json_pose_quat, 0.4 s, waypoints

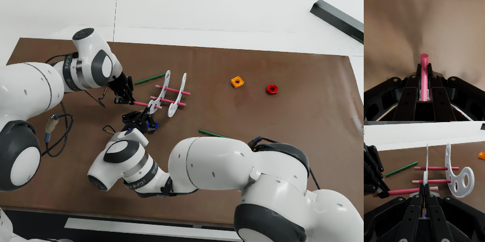R 512 147 95, 91 -26 -31, -27 -96 1, 4. L 579 224 49, -5 -27 -96, 99 -16 0, 11. Camera 14 -5 929, 48 2 -87, 6 -100 1
{"right": {"position": [0.512, 0.147, 0.095], "rotation": [0.082, 0.803, -0.108, 0.580], "gripper": 0.004}, "left": {"position": [0.579, 0.224, 0.049], "rotation": [0.088, 0.755, 0.641, -0.106], "gripper": 0.011}}

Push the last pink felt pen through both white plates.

{"right": {"position": [0.511, 0.146, 0.095], "gripper": 0.000}, "left": {"position": [0.576, 0.207, 0.049], "rotation": [0.093, 0.754, 0.641, -0.110], "gripper": 0.000}}
